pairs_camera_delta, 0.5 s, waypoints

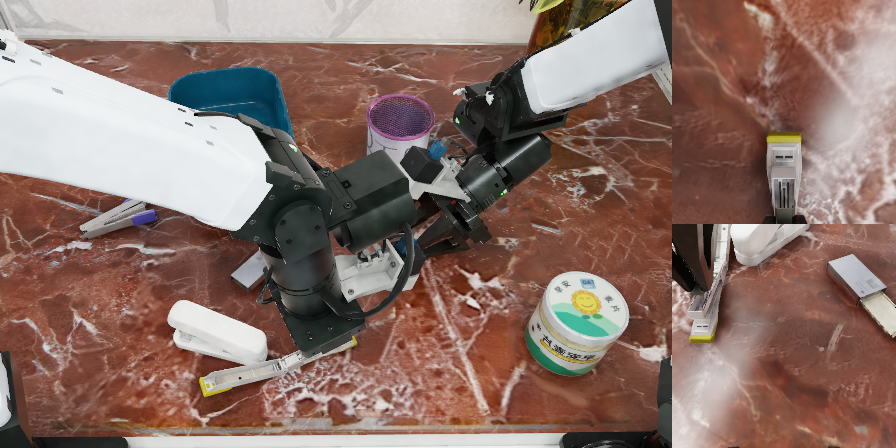R 76 24 668, -77 61 15, -43 -69 58, 38. L -11 116 601, 13 59 80, 43 69 -58, 7. Camera 571, 2 -65 -76

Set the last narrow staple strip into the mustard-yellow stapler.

R: position x=+0 y=+0 z=+0 rotation rx=+0.0 ry=+0.1 rz=-0.1 grip=-1 | L: position x=+2 y=+2 z=+4 rotation rx=+0.1 ry=+0.1 rz=-0.1 grip=-3
